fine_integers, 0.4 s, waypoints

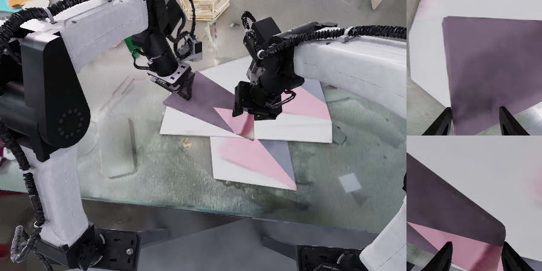R 338 -59 52, -2 26 -97, -1 -97 -26, 55. L 394 117 59, -13 -24 -96, -54 -80 27, 54. Camera 71 9 556, 37 7 -93, 7 -100 -5
33797,-5910,5176,-28824,89,303,5468,39373,11732,5905,27457,-8333,-873,5434

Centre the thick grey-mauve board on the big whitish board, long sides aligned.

34955,-5636,5918,-28338,-310,-272,5520,39258,10363,5762,27236,-8095,-870,5510
